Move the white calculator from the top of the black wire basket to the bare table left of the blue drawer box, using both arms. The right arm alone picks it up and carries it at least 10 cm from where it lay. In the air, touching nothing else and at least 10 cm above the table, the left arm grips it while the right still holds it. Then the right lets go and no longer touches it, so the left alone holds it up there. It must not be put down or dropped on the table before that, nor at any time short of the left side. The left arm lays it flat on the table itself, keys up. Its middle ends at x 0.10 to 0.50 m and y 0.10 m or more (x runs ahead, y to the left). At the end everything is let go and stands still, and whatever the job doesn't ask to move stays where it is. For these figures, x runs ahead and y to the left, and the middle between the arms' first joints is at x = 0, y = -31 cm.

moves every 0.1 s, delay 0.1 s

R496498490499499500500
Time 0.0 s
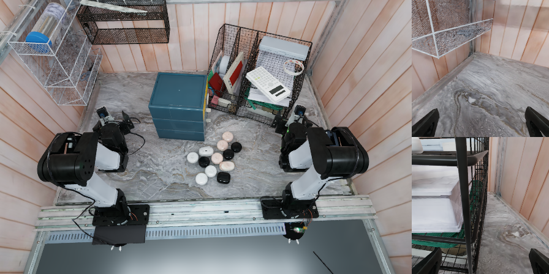C558 R586683394529515595595503470097 L400682393459517590591496542097

R491495480497498501500
R486492468496497501500
R483491462495497501500
R485501462491498501500
R488499465483495502500
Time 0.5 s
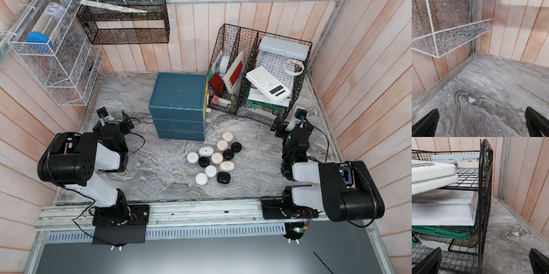C558 R581674385524511596597505476097 L400682393459517590591496542097

R490495469476492501500
R491484479472488501500
R490479487469484500500
R490484491466481500500
R487485490467478499500
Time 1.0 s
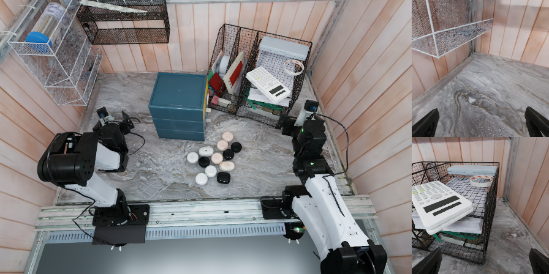C558 R579657378515523596599504484097 L400682393459517590591496542097

R483482492469476499500
R480476493473475499500
R479478497475475499500
R479481499477475498500
R480488504478475497500
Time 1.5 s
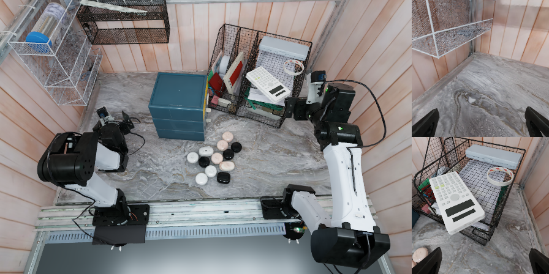C558 R577643380495552585600500506097 L400682393459517590591496542097

R481491507479476497500
R481495511481476496500
R481496514483477495500
R485500507488482497500
R484502506489484497500
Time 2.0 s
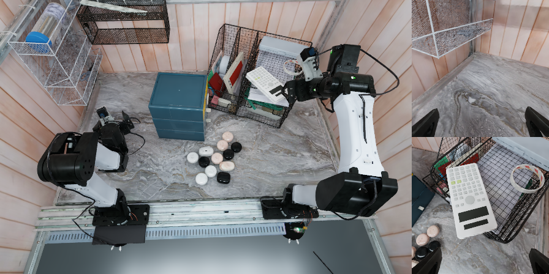C558 R573640388480571568596500529097 L400682393459517590591496542097

R485502505491485497500
R485498510492485497500
R487500508493487497500
R488501504494489498500
R489500502495490498500
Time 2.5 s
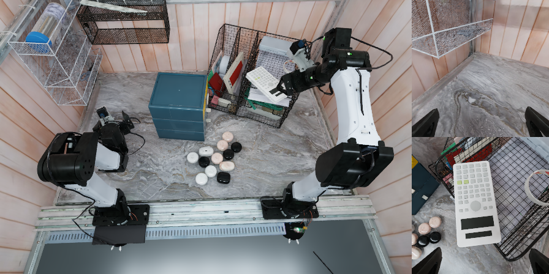C558 R570641394473580554590500544097 L400682393459517590591496542097

R490498502495491499500
R491498503496491499500
R491499503495492499500
R490500502495492499500
R490500501496493500500
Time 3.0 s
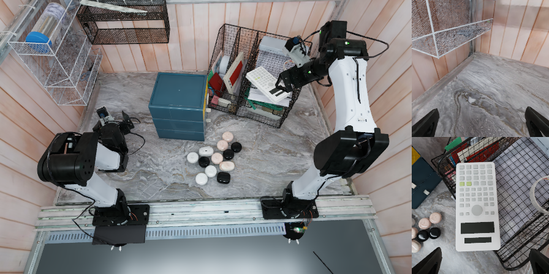C558 R568641398472583549587500550097 L400682393459517590591496542097

R492500497497495500500
R493500495498496500500
R494498496499496500500
R494498497499497501500
R494498497499497501500
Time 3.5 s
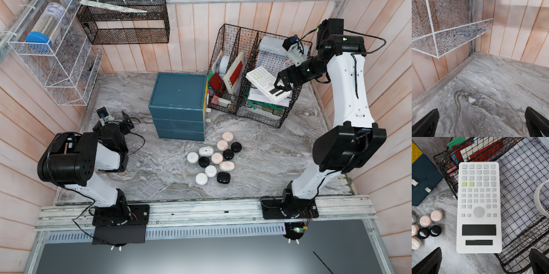C558 R567642398471584546585501553097 L400682393459517590591496542097

R495498497
R496499498
R497500499
hold
hold
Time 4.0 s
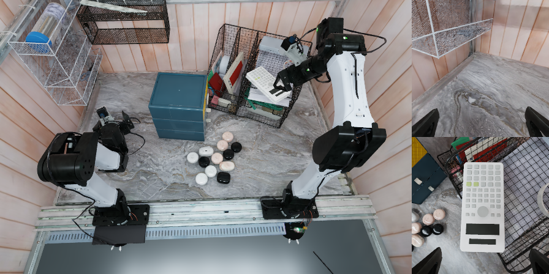C558 R566641397470584544584501555097 L400682393459517590591496542097

hold
hold
hold
R497512505
R493524510501501500500
R491533513
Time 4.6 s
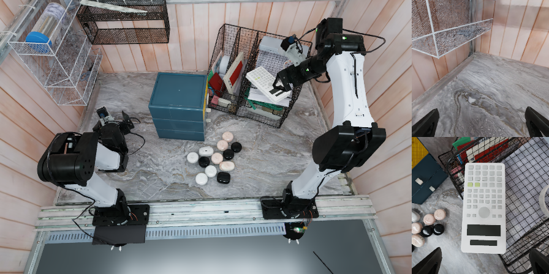C558 R565643398469585543583502555097 L400682393459517590591496542097

R493529514502503499500
R497517515505504499500
R499511515506504498500
R501508511505504498500
R502506509504504498500
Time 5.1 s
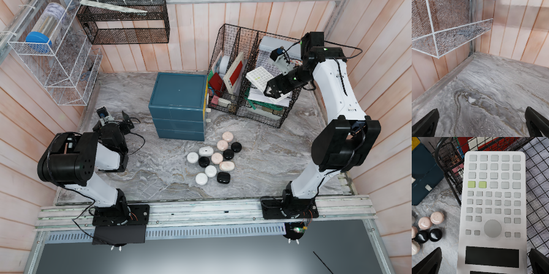C558 R561654401467585541582505557097 L400682393459517590591496542097

R503506507503504498500
R503507506503504498500
R503508505502504498500
R503508505502504498500
R503507506502504499500
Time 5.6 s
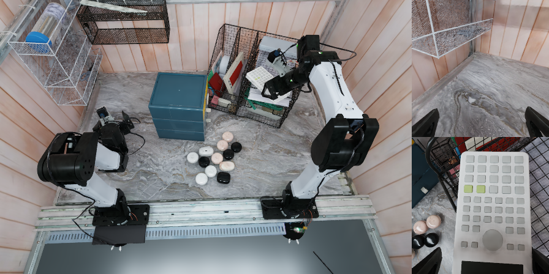C558 R560658403468585543583503556097 L400682393459517590591496542097

R503507505502503499500
R504505503501503498500
R504503502501503498500
R504503501501503498500
R504503501501503499500
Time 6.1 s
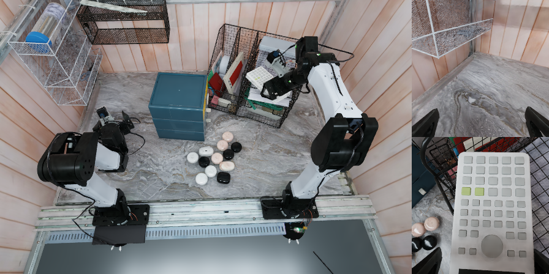C558 R560659404468584544583503556097 L400682393459517590591496542097

R505503501500503499500
R504501500500503499500
R503500500
R503500500
R502500499
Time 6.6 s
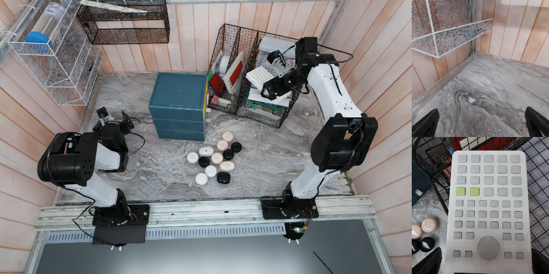C558 R560660405469584545584502554097 L400682393459517590591496542097

R501500498
R501499498
R501500498
R501500498
R500500498
R500500498
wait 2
R500499499500500500460
R500500499500500500460
R500500499500500500460
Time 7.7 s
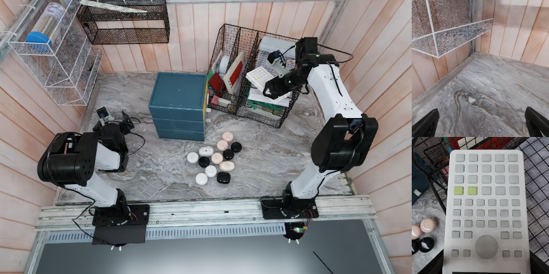C558 R561660404470584545584501554081 L400682393459517590591496542097

R500500499500500500460
R500500500500500500460
R500490500 L502493499499504500500
R500480500500499500490 L504486497497508499500
R500462500500498500490 L507473495496515499500
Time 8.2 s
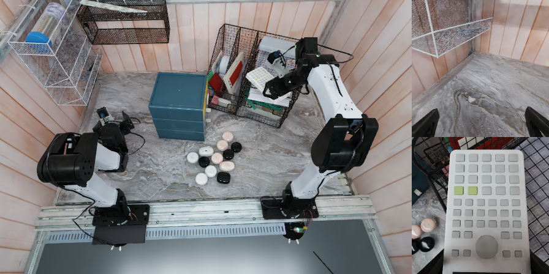C558 R561659404470584545585501553081 L401683392459517590591497542097

R499447504502497500490 L509466493493520499500
R492443502503493501490 L514468493489525500500
R484448493501488501490 L520474494485528500500
R472470481499483501490 L524484493482530500500
R460487474498478502490 L526490491480530500500
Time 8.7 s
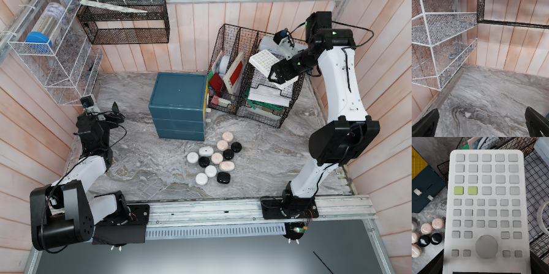C558 R560638403470583547583498556081 L401661390479516596597496522097

R464500478498480503490 L524499492483525499500
R464499478501480504490 L525495489486524500500
R464495478505479504490 L526489487487525500500
R467491482506482504490 L521485489491521500500
R463489481507480505490 L523477488494522501500
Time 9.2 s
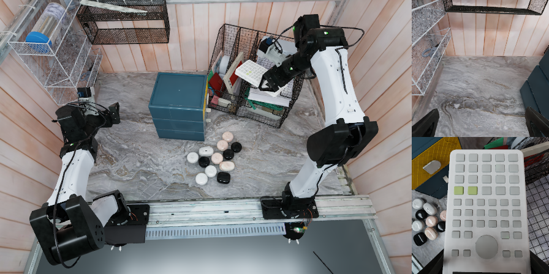C558 R548640393461586533569503572081 L406656387504532595600498496097

R461490481507479506490 L527479486493524501500
R467493485506482506490 L523483487494520501500
R463492484507480506490 L525480486494522501500
R461492483507479507490 L528484484493523501500
R466491486507482507490 L524488486493520501500
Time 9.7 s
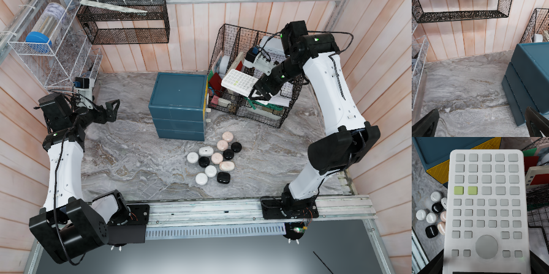C558 R538641385453585525553504585081 L413646384525538589596499474097

R463491483507480507490 L527486484494521501500
R461491482507480508490 L530486481493523502500
R465491485507482507490 L526488483495519501500
R462491483506481508490 L530487481495521501500
R461491482506480509490 L535489478494523501500
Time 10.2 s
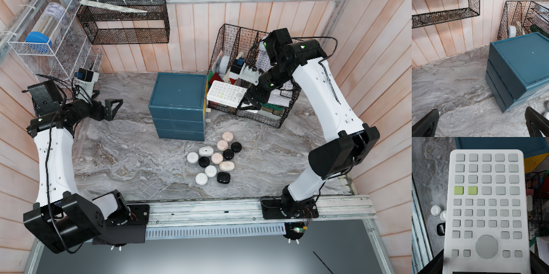C558 R526642376447583515534505594081 L420640380542545579589500454097

R466492485506482508490 L531490482495520501500
R463492481505481509490 L537490479496522501500
R461491480505480509490 L540492476495523501500
R465491483505482509490 L535492479496520500500
R463491481504481509490 L537491478496520500500
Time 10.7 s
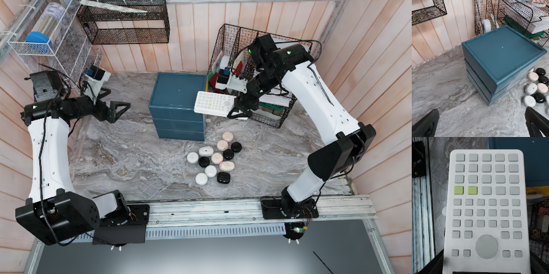C558 R515643368442581505515505599081 L430636375557550565575500434097

R463493481503481509490 L540493475496521501500
R466494484503483508490 L537493478496519500500
R468496486502484508490 L537493478496520501500
R471497490501486507490 L538494477496520501500
R474498494501488507490 L534494479497518501500
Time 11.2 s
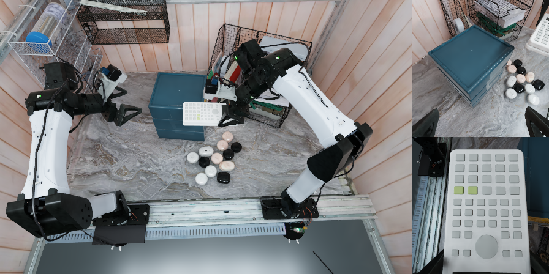C558 R506642360439579496497503600081 L444634369568555548558500418097

R479497497501491507490 L535494478497518502500
R484494501502494507490 L536493477496519503500
R486493502502495507490 L531494481497516502500
R487494501501495506490 L527496481497515503500
R487494501501495506490 L523498482497513503500
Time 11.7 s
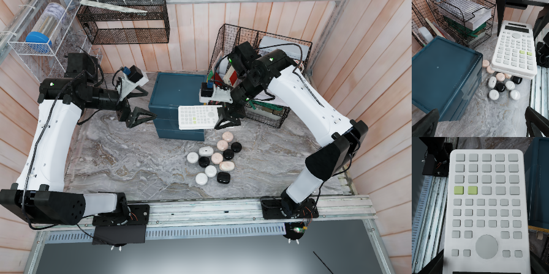C558 R503643359439579493492503600081 L457631363576557530537500407097

R487494501501495506490 L524496483497513503500
R489494501501496505490 L521497485497511503500
R492494502501497504490 L512499489498507502500
R495495501501499503490 L510499490498506502500
R498497501 L509498491498506502500
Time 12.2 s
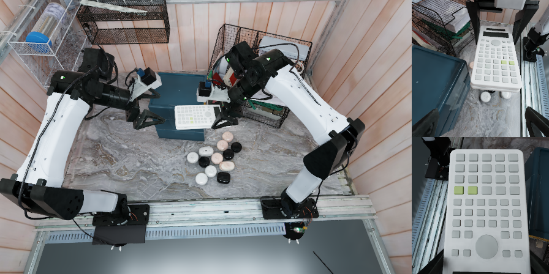C558 R500642359436576490488502599081 L466630358578560518523499403097

L510498491498507502500
L510498491498506502500
L508499491498505502500
L509498490499505502500
L508497491499505501500
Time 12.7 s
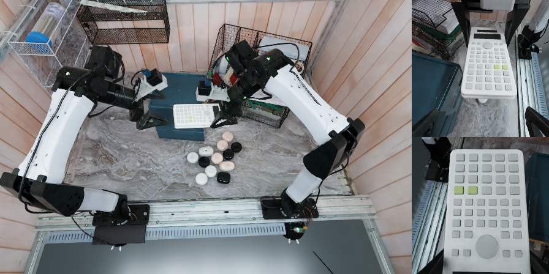C558 R500641359435575490487502599081 L469630357578562513517499401097

L506498493498504501500
L503499495498503501500
L501500495
L501500494
L501499494
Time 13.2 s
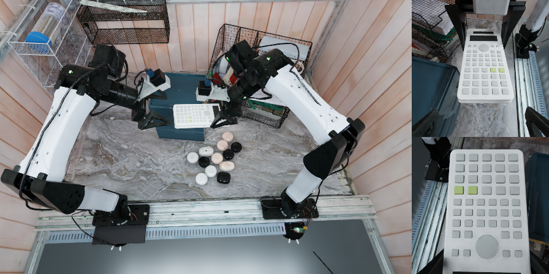C558 R500641359435575490487502599081 L471629356577562510514499401097

L501499495
L501499496
L501499497
hold
hold
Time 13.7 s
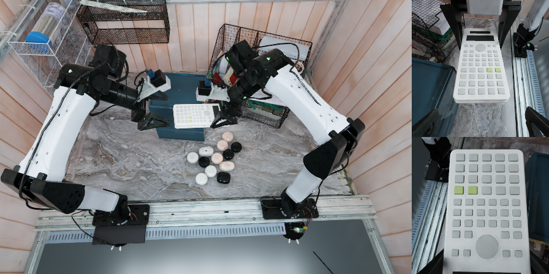C558 R500641359435575490487502599081 L471629355577563509513498401097

hold
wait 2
L508505502
L515511503
L513511504
L512514506
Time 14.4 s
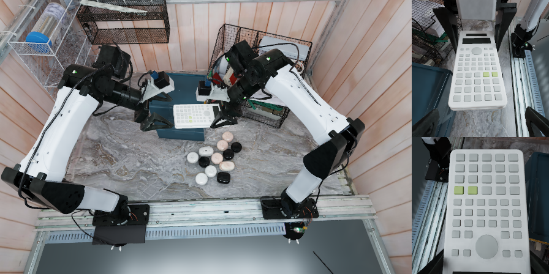C558 R500641359435575490487502599081 L473630354578563507510498401097

L511511508501497500500
L512512506
L509509506
L507507507501497500500
L507506506502497500500
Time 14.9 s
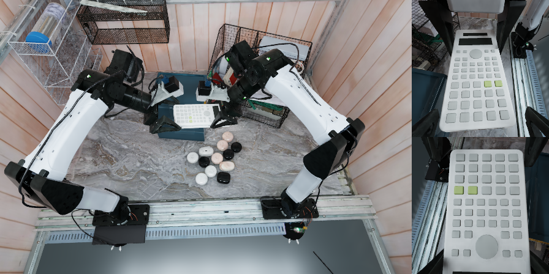C558 R500642359435575490487502599081 L479635355577563505509497400097

L507508505
L506509505
L504507505
L504505505
L503505504
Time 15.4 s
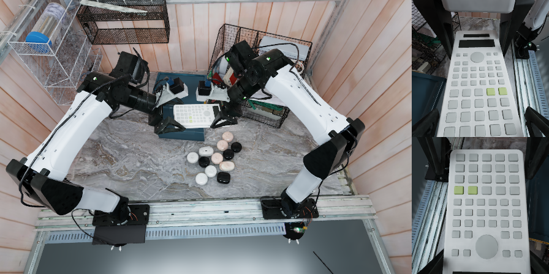C558 R500642359435575490488502599081 L481636355577563506509499400097

L501504503
L500504503500498500460
L499503503500498500460
L500503502499498500460
L499503502499498500460
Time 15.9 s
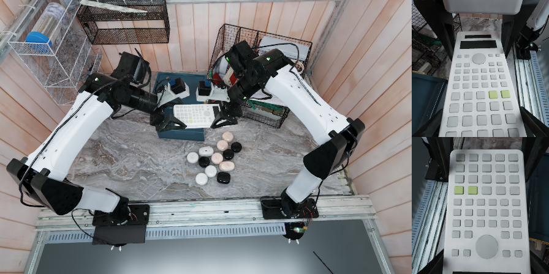C558 R500642359435576490487502599081 L482637356577563507510499400082

L499503502499498500460
L499503502
L499502502
R499498500 L499502502
R499498500 L499501501
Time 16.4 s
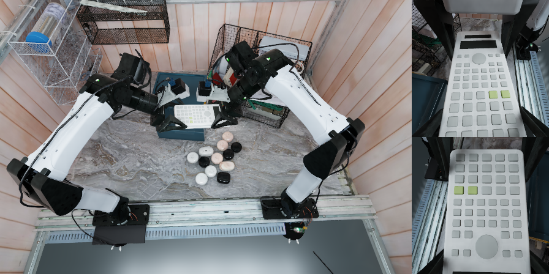C558 R500642359436576490488502599081 L482637356578563507509499400082

R499498500 L499501501
R499498500 L498501501
R499498500 L498501501
R499498500 L499501501
R499498500
R499498500
R499498500
R499498500
R499498500
R499498500500500501517
R499498501500500501517
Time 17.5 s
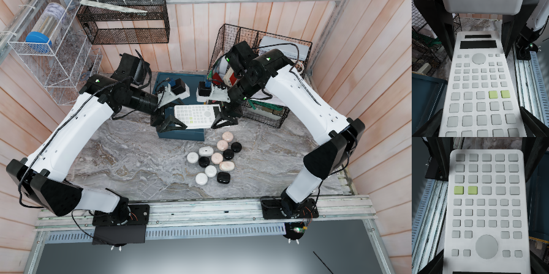C558 R500642359436576490487502599081 L482637356577563507510499400082

R499498501500500501515
L502497498503504498490
R501504500 L503495498504506497490
R502504500 L503495497504506497490
R512493501 L492495496504506497490
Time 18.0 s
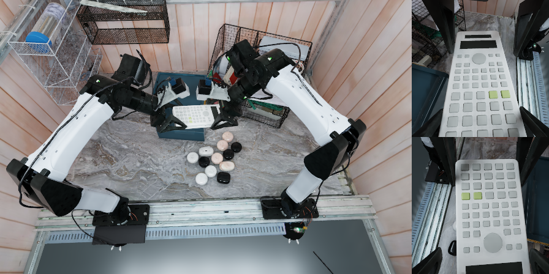C558 R500640359434574491488501599097 L481639357575566509516495401082

R522482502500501498500 L480495495503504497490
R520484502 L480496494502503498490
R520491501498505499500 L473495490502499498490
R519499498495509499500 L468493486502495497490
R520497499496511500500 L465492485501493496490
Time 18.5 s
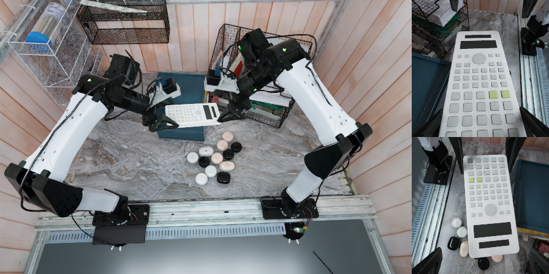C558 R505633361432574496492498600097 L474639358575565512518498402082

R519495499497513501500 L461492487502488496490
R515496500497513502500 L462493487501485495490
R509502501496510501500 L473496488500489496490
R505505504497506500500 L472494489500487496490
R501507506498504499500 L470495491500485496490
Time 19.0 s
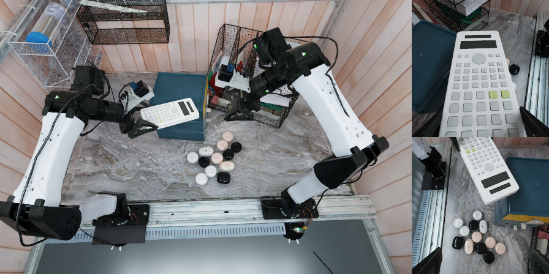C558 R511629359430571504505500600097 L457638356572563529538500407082

R500509505498502499500 L475497492500487496490
R500509505498502498500 L472496491500486496490
R501508504 L470496491500485495490
R501506503 L475497492500487495490
R501506503 L474497491501487496490
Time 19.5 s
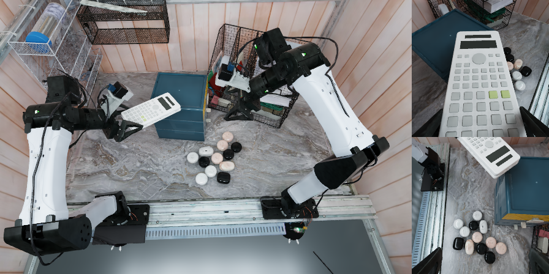C558 R511629360430571504507501600097 L443637355563562547560500420082

R501505503 L473496489502487496490
R501504503 L478496491501489496490
R501503503 L476498491502488497490
R500502502 L476499490502487496490
R500502502 L479499492502489496490
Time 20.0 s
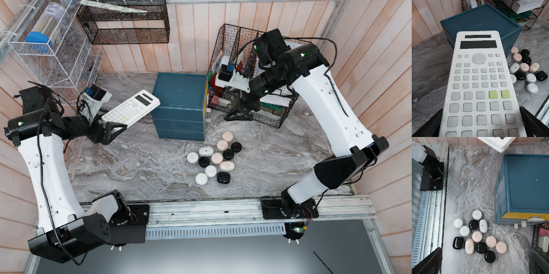C558 R511630360430572504508501600097 L431637354553560559575500433082

R500502501 L478501492503488497490
L477503493503488496490
L481502494503490496490
L478505496504489497490
L478508497505488497490
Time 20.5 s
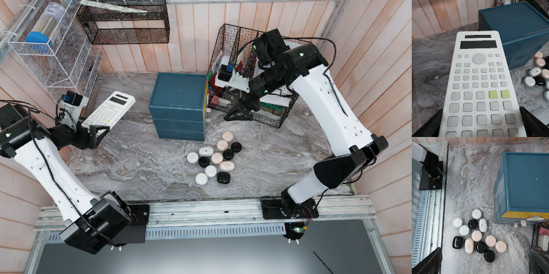C558 R512631361431572504508501600097 L416639352536559572590499456082

L480508497504489497490
L478512499505488499490
L477515502506489500490
L476520502506487500490
L476524504506488500490
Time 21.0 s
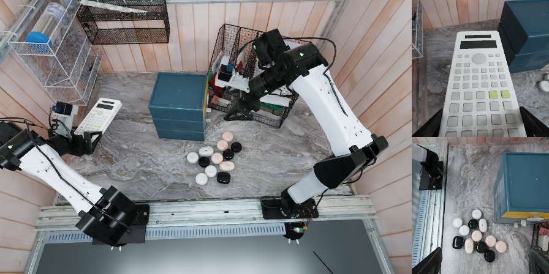C558 R512631361431572504508501600097 L407646351524558577596497472082

L479527506507489501490
L479531506506490501490
L483519506506492502490
L483519507506493503490
L484522507505494504490
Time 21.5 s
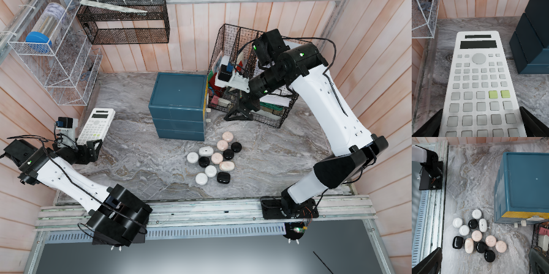C558 R512631361431572504508502600097 L399662351513556582599496487082

L484533506504493503490
L486523505503494503490
L484522506504494505490
L482524507504494505490
L482534506504493505490
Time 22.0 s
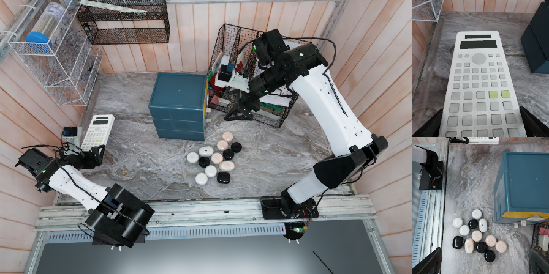C558 R512631361431572504508502600097 L396674352509554583600495493082

L485523505503494505490
L482521505503495506490
L480522506504496506490
L480533505503497505490
L482535504503498505490
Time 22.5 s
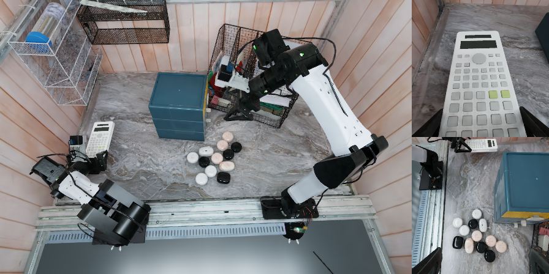C558 R512631361431572504508502600097 L393690353504554584600495498082

L480526505504498507490
L479517506505499510490
L481510506506500510490
L483505506506500510490
L487504505505501509490
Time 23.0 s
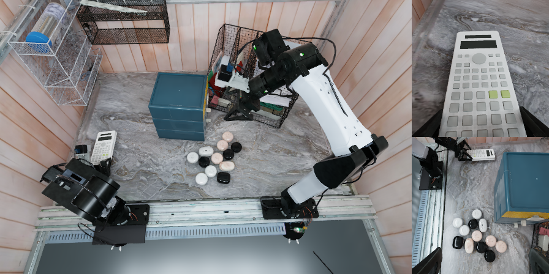C558 R512631361431572504508502600097 L390704353503555583600492502082

L491503505505502508490
L493502504504502507490
L495503503504501506490
L496503502503501504490
L497505501503501503490
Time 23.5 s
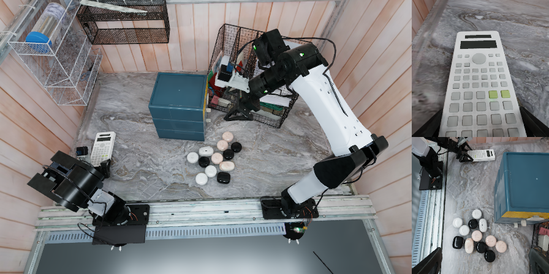C558 R512631361431572504508502600097 L387708354501553585600497501082

L497506501
L499505500
L500503499
L501503498
L501502498
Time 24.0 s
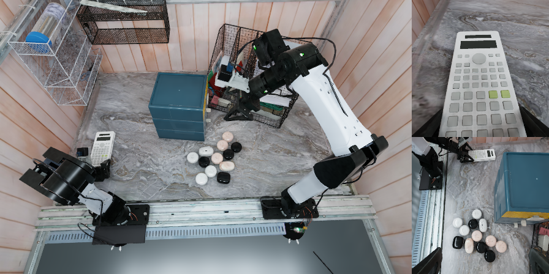C558 R512631361431572504508502600097 L386709355501551586600499500082

L501502498
L501502498
L501502498
L501502498
L501502498
L501502499
